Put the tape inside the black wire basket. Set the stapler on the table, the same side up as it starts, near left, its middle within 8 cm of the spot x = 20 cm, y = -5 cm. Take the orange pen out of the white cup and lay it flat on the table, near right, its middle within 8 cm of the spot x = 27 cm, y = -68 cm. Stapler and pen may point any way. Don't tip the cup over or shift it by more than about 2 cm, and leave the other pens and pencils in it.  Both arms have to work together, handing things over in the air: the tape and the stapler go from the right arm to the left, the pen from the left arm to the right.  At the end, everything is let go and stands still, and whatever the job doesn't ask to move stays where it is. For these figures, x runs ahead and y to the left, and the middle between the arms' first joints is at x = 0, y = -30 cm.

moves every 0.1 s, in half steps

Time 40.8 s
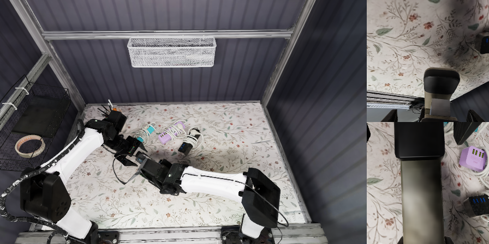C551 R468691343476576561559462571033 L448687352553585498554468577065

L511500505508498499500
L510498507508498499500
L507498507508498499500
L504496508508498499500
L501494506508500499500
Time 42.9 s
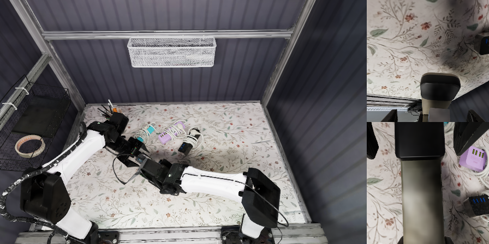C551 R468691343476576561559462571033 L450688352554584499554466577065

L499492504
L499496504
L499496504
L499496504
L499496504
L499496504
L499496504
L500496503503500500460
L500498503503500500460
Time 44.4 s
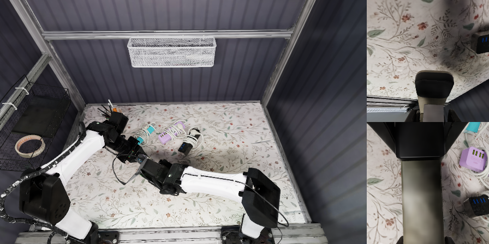C551 R467690343475575561559462571045 L450687353554584501554464576029

R502500501500500500522
R507510497496500495500
R509520494494498491500
R510522493493498490500
R521510478494498491500 L492500504
R534496463493498493500 L480500510
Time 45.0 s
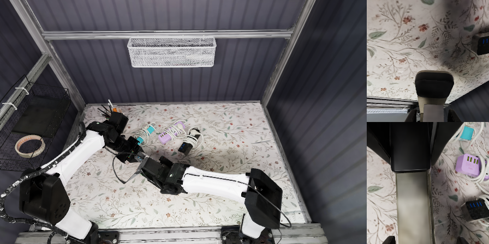C551 R467687343472572563561462570056 L449688353554584501554465576029

R543482472494494501500 L458510507496504502490
R548480485494492508500 L439520503491506506490
R534492532493486520500 L417538482485514511490
R510500571494478533500 L400556465477520515490
R488504605496470546500 L385570444470526521490
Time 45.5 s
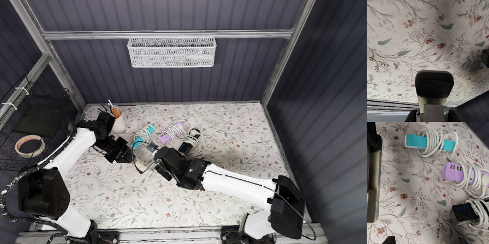C551 R475678351460565565566472569056 L434692353550587497557470576029

R468498610499462556500 L375582427465530524490
R451486610502454563500 L374584419462536529490
R439484609504450567500 L373578416461538534490
R440492604506448563494 L403574433469534529490
R445488601510448561494 L430572443474528523490
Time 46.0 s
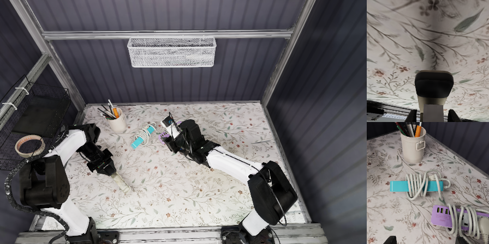C551 R474676379432543560564494577052 L412706344533592478571491570029

R450476560509456546500 L463568456478520514490
R456472520509464531500 L478566472484512508490
R464480489504472518500 L488558482488508506490
R470496481500478510500 L492552484489504505490
R477514484495484504500 L492540484488504503490
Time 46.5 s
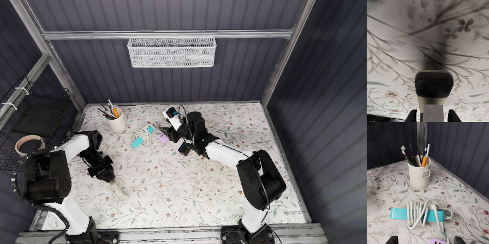C551 R471670386420526554555497583051 L409716341528592474575496566029

R482522487492486501500 L493532483488502503490
R482526487490488500500 L494522481486502502490
R484526488490488500500 L495516476485502504490
R485526489490490500500 L495514476485502504490
R485526489490490500500 L495514476485502504490
R485526489491490499500 L493514475485502504490
R485528489491490499500 L493514475485502504490
R485528489491490499500 L493514475485502504490
R485528489491490499500 L493514475485502504490
R485528489491490499500 L493514475485502504490
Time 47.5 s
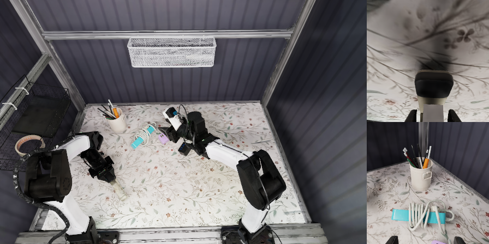C551 R470670386419525553554497584051 L409718342528592474576496565029

R485528489491490499500 L495512476486502502490
R487528491491490499500 L495508479489502502490
R489524495491494499500 L496504485492502501490
R495516496494496498500 L496504485493502503490
R497508498 L496504485493502503490
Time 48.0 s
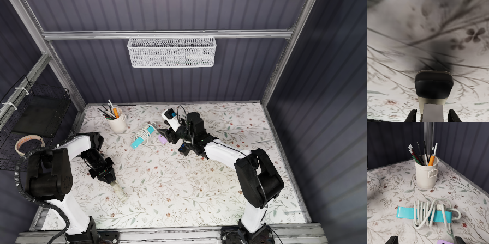C551 R469672385417526550551499586051 L409719341528592472576497565029

R498508499 L496504485492502501490
R498510499 L496504485493502503490
R498510499 L496504485493502503490
R500512500 L496504485493502503490
R500512497 L496504485493502503490
R500512497 L496504485493502503490
R501512498 L497504488493502503490
R501512498 L497502490493500503490
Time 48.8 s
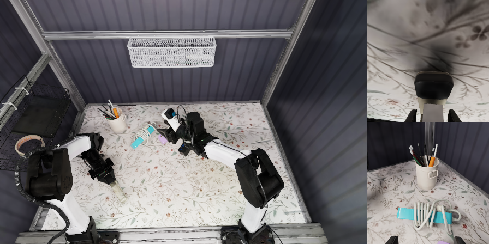C551 R468672385417526549551499586051 L409719340528591470576498565029

R501512498 L496502492
R501512498 L496500495
R501512498 L498500496
R500512500 L498500496
R500512500 L498500496
R500510500 L498500496
